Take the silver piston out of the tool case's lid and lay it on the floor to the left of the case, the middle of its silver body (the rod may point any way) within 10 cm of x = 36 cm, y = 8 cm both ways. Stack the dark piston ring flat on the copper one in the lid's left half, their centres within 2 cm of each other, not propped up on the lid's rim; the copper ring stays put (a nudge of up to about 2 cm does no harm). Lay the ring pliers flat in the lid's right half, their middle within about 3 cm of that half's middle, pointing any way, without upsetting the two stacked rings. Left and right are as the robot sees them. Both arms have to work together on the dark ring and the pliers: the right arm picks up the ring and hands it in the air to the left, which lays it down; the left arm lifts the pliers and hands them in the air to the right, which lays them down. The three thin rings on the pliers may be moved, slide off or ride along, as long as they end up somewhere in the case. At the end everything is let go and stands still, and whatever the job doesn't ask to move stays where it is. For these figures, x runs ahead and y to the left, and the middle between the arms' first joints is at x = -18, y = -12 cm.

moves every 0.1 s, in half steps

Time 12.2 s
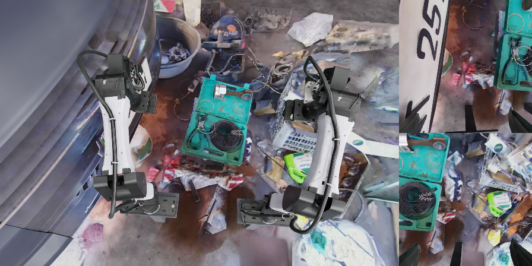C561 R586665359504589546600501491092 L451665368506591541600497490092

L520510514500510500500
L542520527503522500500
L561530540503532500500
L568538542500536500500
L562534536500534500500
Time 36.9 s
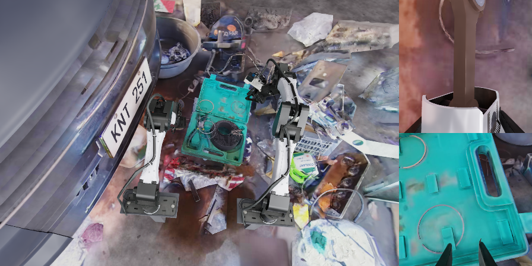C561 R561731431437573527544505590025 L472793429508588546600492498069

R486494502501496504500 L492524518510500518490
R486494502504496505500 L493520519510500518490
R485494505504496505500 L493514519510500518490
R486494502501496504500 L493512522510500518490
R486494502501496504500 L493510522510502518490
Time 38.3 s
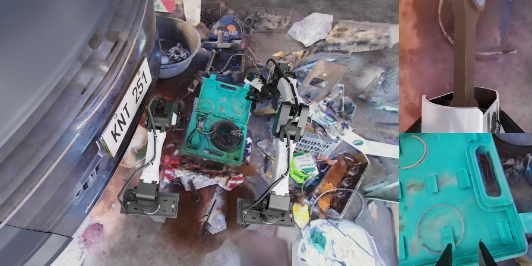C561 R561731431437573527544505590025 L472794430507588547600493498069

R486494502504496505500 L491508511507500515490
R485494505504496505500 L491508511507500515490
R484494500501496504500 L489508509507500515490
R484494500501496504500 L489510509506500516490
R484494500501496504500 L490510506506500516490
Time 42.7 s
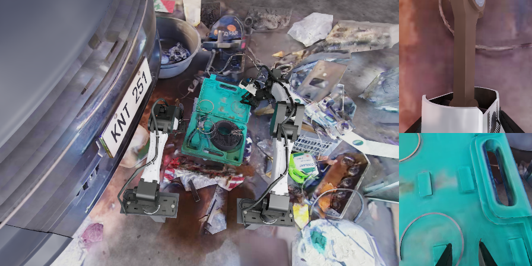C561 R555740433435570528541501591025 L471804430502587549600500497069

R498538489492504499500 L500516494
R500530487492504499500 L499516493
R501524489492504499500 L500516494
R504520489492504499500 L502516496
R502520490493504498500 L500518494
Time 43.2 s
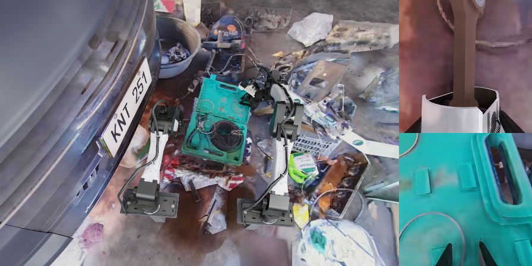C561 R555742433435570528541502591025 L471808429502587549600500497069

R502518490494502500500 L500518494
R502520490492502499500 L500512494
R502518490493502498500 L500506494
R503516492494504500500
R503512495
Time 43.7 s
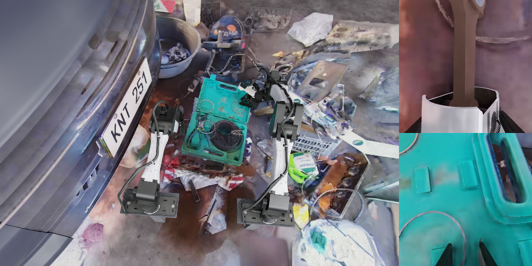C561 R555743432435571527541503591025 L471809429502587549600500497069

R503512492494504500500
R502512490494502500500
R502512490494502500500
R502512490494502500500
R503512492494504500500
R503512492494504500500
R502512490494502500500
R502512490494502500500
R503512492496502498500
R503512492494502500475 L499500498497500500523
R502512490494502500475 L499500498497500500523
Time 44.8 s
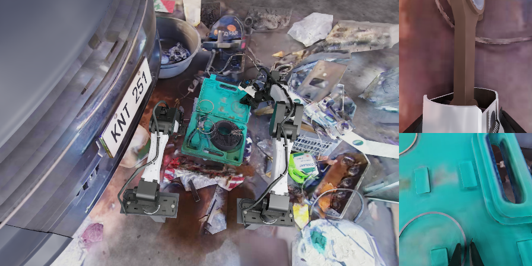C561 R555743432434570527541503591005 L471809430502586551600500497081

R503512492496502498494 L499500498497500500519
R503512492495502497500 L497512479490500501500
R503512492495502497500 L497518471490500501500
R503510492496502498500 L499518472489500499500
R503480492496502498499 L499486453489500499500
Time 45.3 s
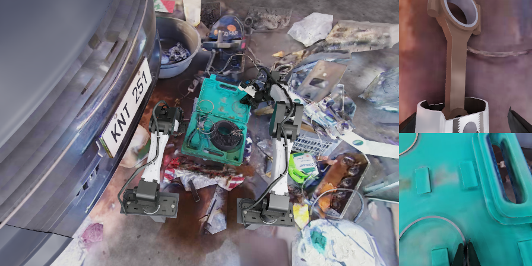C561 R555743432434570527541503591003 L471807432501585552600501498091

R504448489496502498499 L498456436489502499500
R501416489 L497416426490504498500
R500384497506500495499 L501394431493506498500
R489358496513494491499 L502386438490508498500
R477346491521488490499 L502388441490512498500
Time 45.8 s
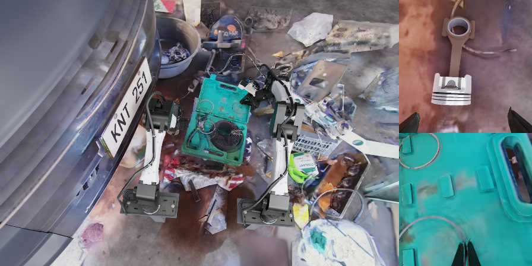C561 R553735426433572518539514591003 L470783425500584554600501497091

R469366485522484489499 L502410443489514499500
R468394478519482489499 L500430445486514499500
R469416474516482489499 L499448443483512499500
R484434482516486489499 L497478444483510499500
R483434480516486489499 L498474449486512499500
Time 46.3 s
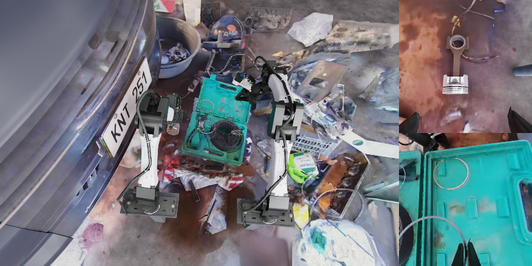C561 R545722421433573513529509595003 L470762423503583555600501492091

R480434470514484488499 L499470446483516499500
R473432462512482487499 L497456444484516500500
R479438473512486490499 L498466457489514499500
R478440471512486490499 L495466457489516499460
R480444467512486490499 L493470448485518497460
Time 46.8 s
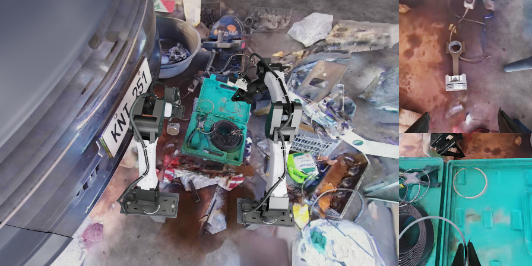C561 R539717415434575507519508598003 L471748421507584554599502484061

R475438461512482490499 L493460448485520497464
R480442467511486491499 L495472457487516498482
R478456471512490492499 L499468462490520498492
R477470473513492491499 L499466459487522498500
R470474465511492491499 L500448463490526498500
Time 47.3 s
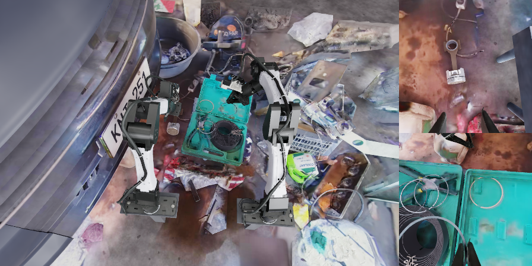C561 R532713408436577502510507599003 L471736416512585551597502475034

R478474471509494492499 L499456477495522497500
R494472484508498493499 L503448485499524496500
R508474493506502495499 L503448476493526495500
R511474498506502495499 L503438473493528495500
R511474498507502496499 L504448486498524494500
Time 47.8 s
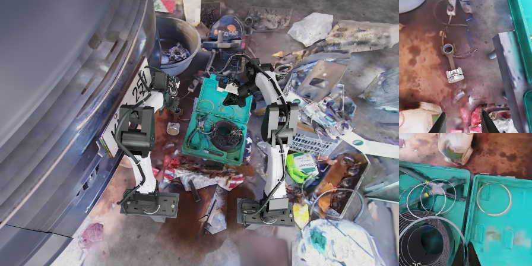C561 R528713406436577500507506600003 L471721414518585550593502462034

R511472501509502495499 L513448484500528494500
R511472498509502495499 L518450472495534494500
R511474498509502495499 L522448468495536494500
R511474498507502496499 L536442469499542493500
R510474497507502496499 L550448463501550492500
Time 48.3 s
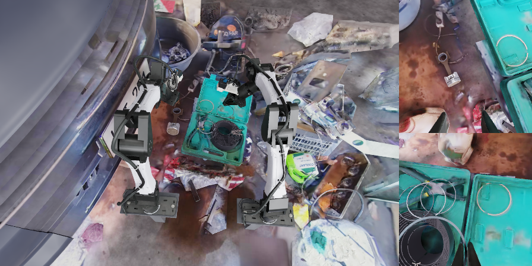C561 R528713406437577500507506600003 L474707411528584547584502446034

R511472498507502496499 L567466456499556490500
R511472498507502496499 L577478452498558489500
R511472498507502496499 L591492446497560487500
R511472498507502496499 L597496444498562486500
R511472498507502496499 L595498442498560486500
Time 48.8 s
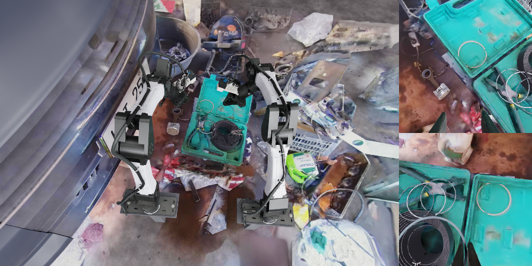C561 R529713406437577500507506600003 L488702404545581537562501421034

R510474499507502496499 L594498441498560486500
R510478499507502496499 L594500441497560487500
R510478499507502496499 L592504442497560487500
R510478497505502496499 L591508443497560487500
R510480497505502496499 L585520446492556488500
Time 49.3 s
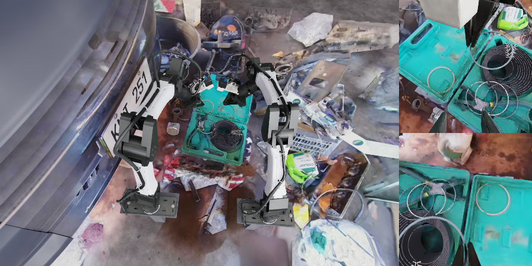C561 R529712406437578501508505600003 L505696396559577523531505405034

R509480498506502498499 L563530457488542492500
R508480501506502498499 L553534460485538492500
R509480498505502496499 L545532464486534493500
R509480498505502496499 L547530465486532493500
R509480498506502498499 L542532466486528493500
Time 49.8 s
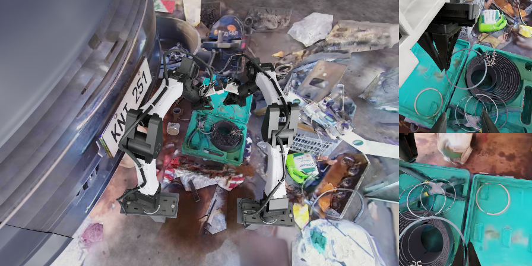C561 R529713406437578501508505600003 L514695392565575511510506401034

R507480499506502498499 L532534470485522495500
R509480498506502498499 L526536472483520496500
R509480498 L522536473482518497500
R507480496 L523534475482518494500
R509480498 L523534475482516494500
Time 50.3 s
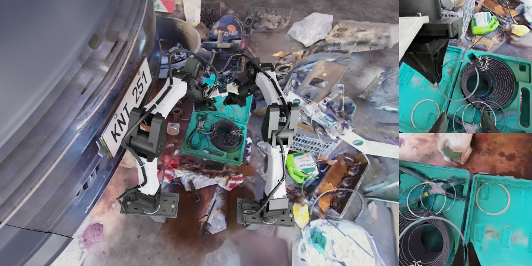C561 R529712406437578501508505600003 L518695390566575507502507400034

R509480498 L523534475483516496500
R509480498 L522534473482516497500
R509480498 L517536477482512497500
R509480498 L512536480482510497500
R509480498 L508538482480508498500
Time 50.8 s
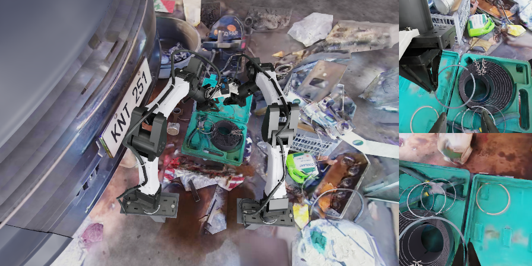C561 R529712406437578501508505600003 L520695389567574504497508400034

R509480498 L507538484480506498500
R509480498 L507538484480506498500
R507484499 L506538482480506498500
R504492499 L506538482480506498500
L506538482480506498500
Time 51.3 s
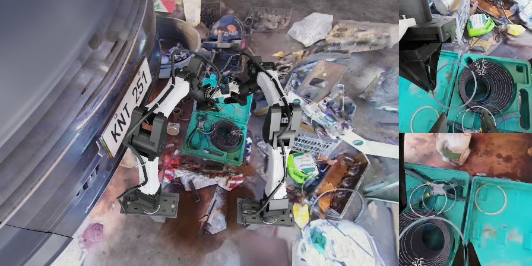C561 R529709405438578503508502600003 L520695389567574503496508400034

R503506500 L506538482480506498500
R503504500 L506538482480506498500
L507530486483504499500
L504522486486504499500
L505522488487504498500
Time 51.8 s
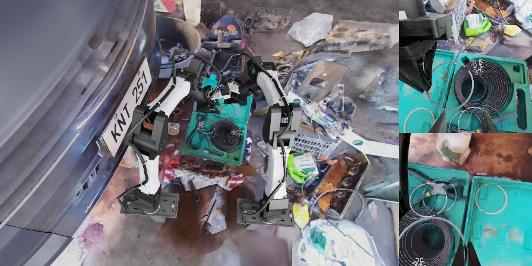C561 R529710405438578503508502600003 L521697388567574500495505400034

L504522489487502498500
L504522489487502498500
L504522489487502498500
L504524489487502498500
L504524489487502498500
L504524489489502499500
L502524490489502499500
L502524490489502499500
L516536489489502499500
L530546485489502499500
L537558479484502500500
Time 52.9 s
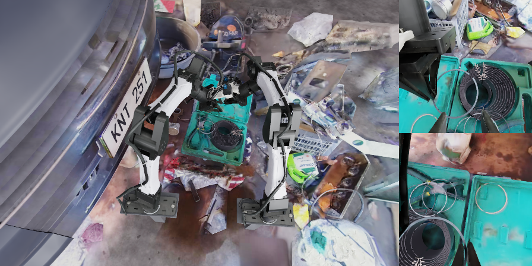C561 R529710405438578503508502600003 L523696389569572502494509401034

L529570472477500504500
L520572477475498505500
L509564479478496505500
L507560481480496507500
L504558480481498506500
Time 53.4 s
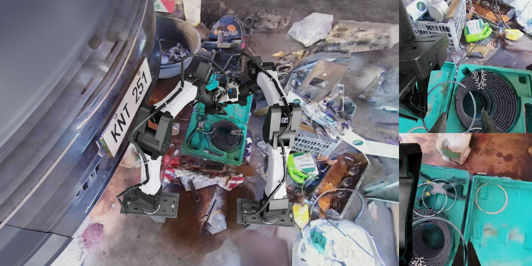C561 R529710405438578503508502600003 L529700388570572501493508401034

L507558481481498506500
L504562480480498507500
L506562479481498508500
L504560480482498507500
L500556482482498507500
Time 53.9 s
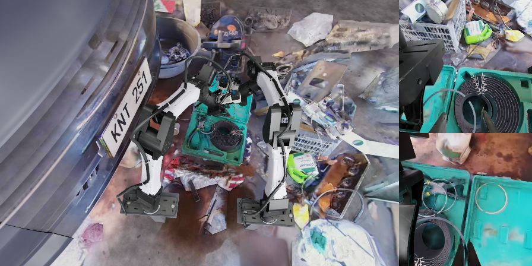C561 R529710405438578503508502600003 L532701387570571500492508401034

L496554483481496508500
L493552482481496508500
L493552482482498507500
L493552482482498507500
L491550484482498507500
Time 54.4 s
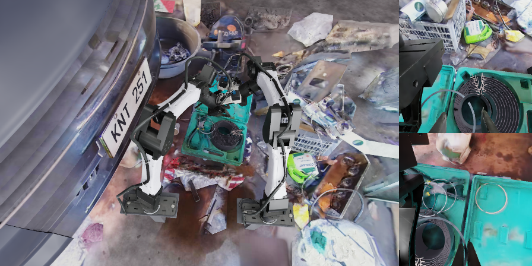C561 R529710405438578503508502600003 L532702387570572500493507400034

L491550484482498507500
L491550484482498507500
L491550484482498507500
L493550485482498507500
L493550485482498507500
L493542485485498505500
L494530487488500505500
L495526488490500503500
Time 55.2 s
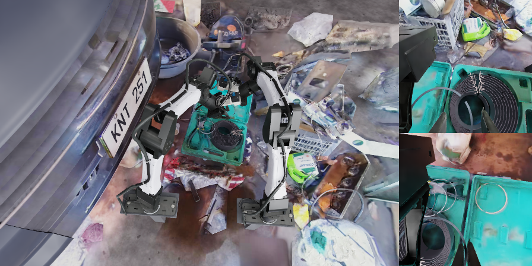C561 R529710405438578503508502600003 L532705386569573498494504400034

L495524488490500503500
L495524488490500503500
L497524490490500503500
L495524488490500503500
L497524490490500503500
L497524490490500503500
L495524488490500503500
L497524490490500503500
L497524490490500503500
L495524488490500503500
L495524488490500503500
L497524490490500503500
L495524488490500503500
L495524488490500503500
L495524488490500503500
L495524488490500503500
L497522490490500503500
L497522490491500502500
L496516493494500502500
L498510494
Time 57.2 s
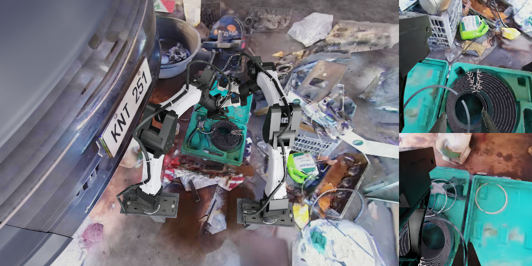C561 R529710405438578503508502600003 L532707386568573497493501400034

L499508496
L499508496
L498514494
L498520491
L498522491
L500514494
L500508497
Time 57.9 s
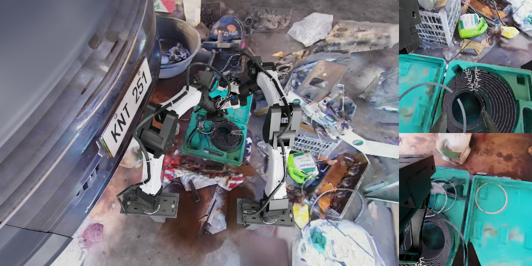C561 R529710405438578503508502600003 L531709385567574496493500400034

L502504499
L502504499
L502504499
L502504499
L502504499
L502504499
L502504499
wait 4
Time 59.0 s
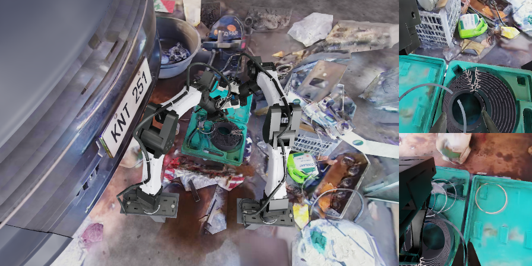C561 R529710405438578503508502600003 L531709385567574496494500400034

L499502498497500500466
L499502498497500500466
L497504497496500501489
R503498503 L492506499497496503494
R503498503 L492506499497496503494
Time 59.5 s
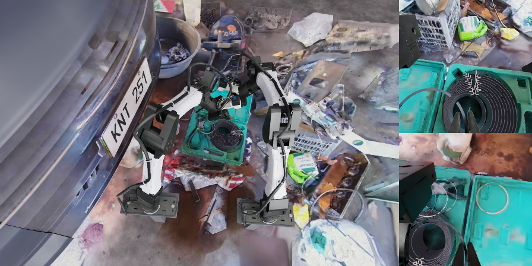C561 R529710405438579503507503600003 L533709385569573496492502400006

R503498503 L490506498495496504494
R501498504 L490506498495498504494
R500498503 L489506499495496504494
R501498504 L490506501495496504495
R500498503 L492506499495498504495
R500498503 L490506498495498504495
R500496503 L490504501
R500498503 L490504501
R500498503 L490506501
R500498503 L493504501
R500498503 L492504499
L490504501
L490504501
R500498503 L492504499
R500498503500500500523 L492504499
R500498503500500500523 L492504499
R500498503500500500515 L491504502
L493500504
R497498503 L495498504
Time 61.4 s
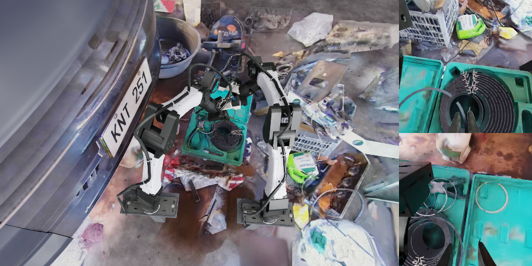C561 R530710405438579503508503600024 L532710384568573494492499400006

R497498503 L495498504
R517476498 L495498504
R537456494500502500500 L495498504
R541454502 L495496504
R550460497502514496500 L495498504
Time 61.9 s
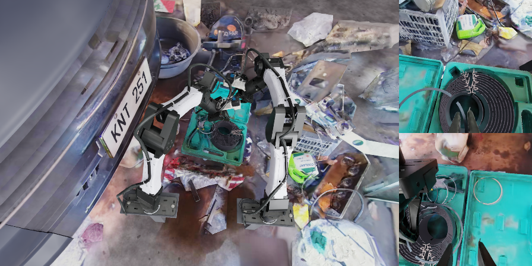C561 R536704405439579505512503599024 L532710384568573494492499400006

R555462487501524492500 L495498504
R544472481498522491500 L495498504
R549472477497528487500 L493502514501490502495
R550482473494534484500 L491506521501482502495
R556492468490544482500 L485512534501470504495
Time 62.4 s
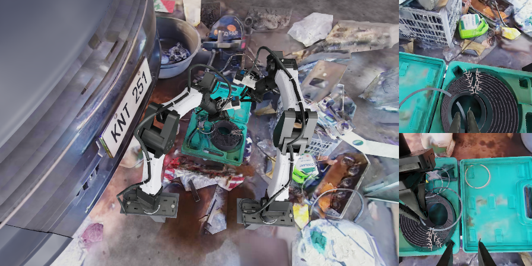C561 R546698403445582516530502595024 L532712385568574497496500400006

R561490466487548482500 L480512544501460507495
R553490463487550482516 L475508553502452509495
R545494464486552483516 L471506559502446509495
R536498459484552485508 L470504560502444509495
R530500458484554485500 L468502561502442509495
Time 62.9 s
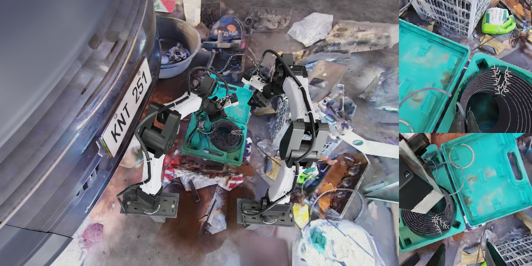C561 R556695397459587527558502581039 L531718394562577515523501403006

R520502456484554485500 L467502563502442509495
R513504454484554485500 L468504561502442509495
R504504452484554487500 L468508561503442510495
R498506452484554487500 L468516561503442510495
R499506456487552488500 L467524560502442511495
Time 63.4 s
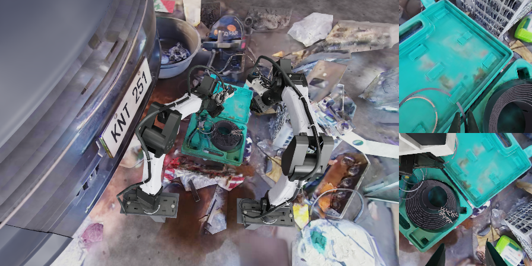C561 R558694388475592531582503558039 L526720404550579536554504416006

R500506463487546488500 L472524556501446510495
R503508473491534489500 L480512544502458509495
R503510482492520491500 L487496546507464505495
R503512485493510492500 L493482548511470504495
R501510489495504494500 L498478549513472502495
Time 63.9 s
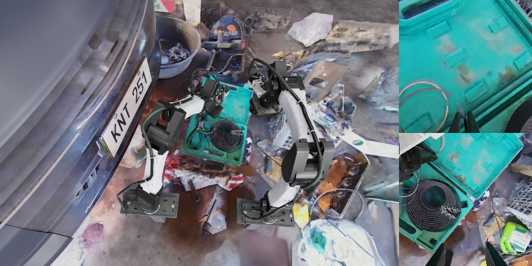C561 R558694385482593532590503543039 L523727409535583543572505431006

R500510487495502494500 L498478544513474502495
R498510489495500494500 L500478540511480501495
R498510489495498494500 L498476538511482501495
R497508487496498495500 L500476540511482501495
R498508489496498495500 L500478540511480501495
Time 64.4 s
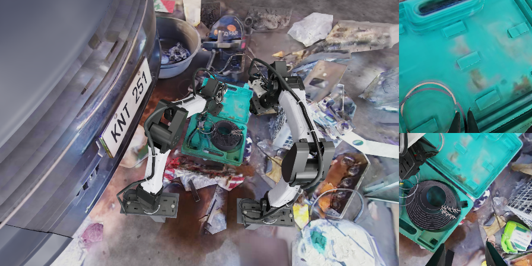C561 R558694385482593532591503542039 L522728413529583547579507439006

R498508489496498495500 L500478534511484501495
R498508489496498493500 L502476527510488502495
R498510489496498493500 L505472525510494499495
R498508489496498493500 L507470523510496499495
R498508489496498495500 L507472520510496499495
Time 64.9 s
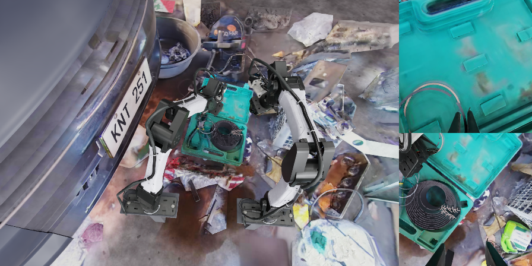C561 R558694385483593532591503541039 L521729414526583549582508443006

R497508487496498495500 L507472520510496499495
R497508487496498495500 L507472520510498499495
R498508489498498494500 L507472520510498499495
R498508489498498494500 L507472520510498499495
R498508489498498494500 L507472520510498499495
R497508490498498494500 L506472519510498499495
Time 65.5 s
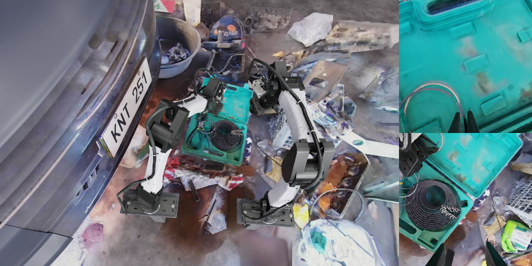C561 R558694385483593531591503541039 L521729414526583549582508443006

R497508490498498494500 L507472520510498499495
R499506493 L506476516507498499495
R499504493 L506478516507498499495
R498504494 L506480513507498499495
R498504494 L503482513506498500495
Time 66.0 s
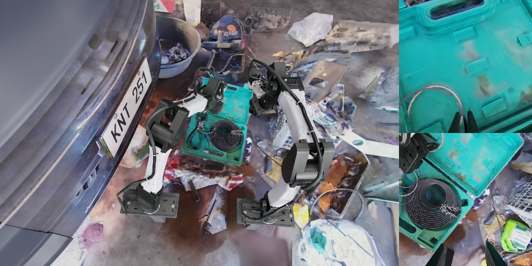C561 R558694384483594531591502542039 L521728415526582550582509444006

R498504494 L505482512506498500495
R498504494 L505482512506498500495
R498504494 L505484512
R498504494 L503484510
R498504494 L502484511
R499502496 L503484510
L503484510
L503484510
L503484510
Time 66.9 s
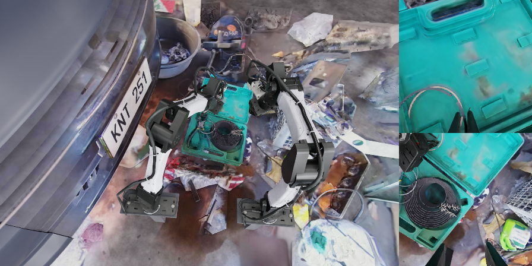C561 R558694384485594531591501542039 L522727415526582551582509444006

L503486510
L502488509
L500494506
L500496503
L500496503
L500496503
L500496503
L500496503
L500496503
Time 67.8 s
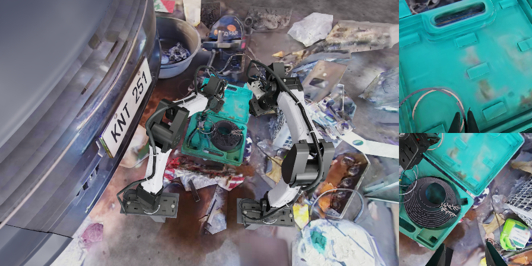C561 R558695384485594531591501542039 L522726416525581552583510445006

L500496503
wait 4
L498512501
L497522503
L494530502
L492534499
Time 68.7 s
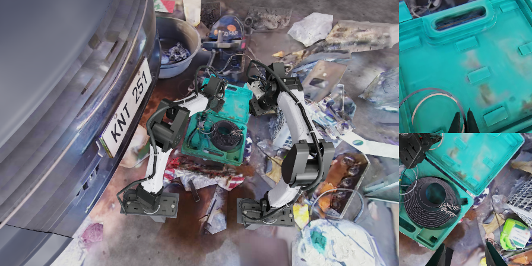C561 R558695384485594530591501542039 L523726417526580554583510445006

L489534493
L488538489
L485540489
L485544489494502502495
L487546488494502502495
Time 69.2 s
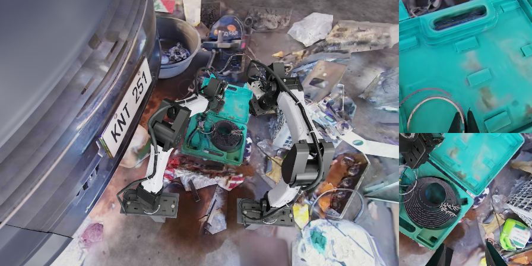C561 R558695384485594530591501542039 L523729418526579555583510445006

L488540486494502502495
L487536485494502502495
L487528488494502502495
L488526486494502502495
L488526486494502502495
L488524486494502502495
L487526488494502502495
L487524488
L488526486494502502495
L488526486494502502495
L488526486494502502495
L487526488494502502495
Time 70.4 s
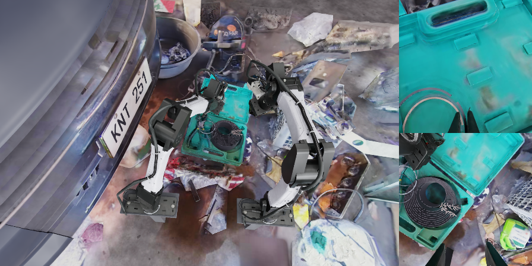C561 R558695384485594530591501542039 L523731418526580554583510445006

L488526486494502502495
L489520491
L491516492
L491516492
L491516492
L491516492
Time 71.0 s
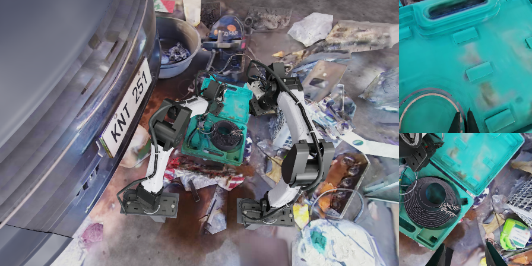C561 R558695384485594530591501542039 L522732417526581553583510445006

L492510497
L494506500
hold
hold
hold
